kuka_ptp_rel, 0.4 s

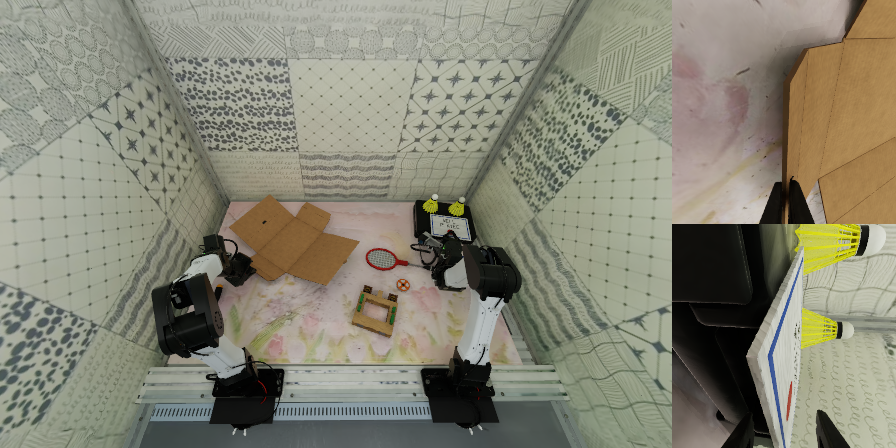R joints -6 124 45 70 19 -87, 493 -416 65, 89 -43 -16, 14 -6 99, 39. L joints 21 94 55 -32 26 -38, 345 358 52, 41 -31 -86, 71 -49 51, 5. Camera -94 53 859, 63 0 -77, 0 -100 0

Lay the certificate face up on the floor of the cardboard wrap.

R: PTP_REL {A1 0.00, A2 -0.04, A3 -0.05, A4 0.07, A5 -0.15, A6 0.01}
R: GRIP(0.0)
L: PTP_REL {A1 -3.97, A2 -4.31, A3 -5.00, A4 5.16, A5 -3.16, A6 -9.70}
L: GRIP(0.0)
